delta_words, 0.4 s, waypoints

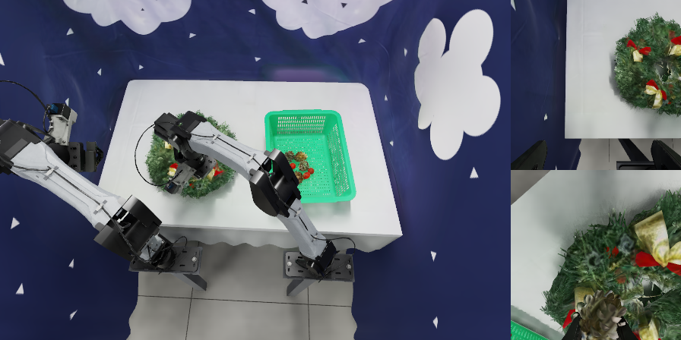R -166 827 419, -4 100 5, -81 -6 58, 25. L -424 647 376, 4 83 55, 100 -1 -5, 92. Camera 953, 0 89 46, 100 -1 0

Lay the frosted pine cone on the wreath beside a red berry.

R left 3 down 6 near 2 tipaway 1 close 25 L right 0 tipaway 0
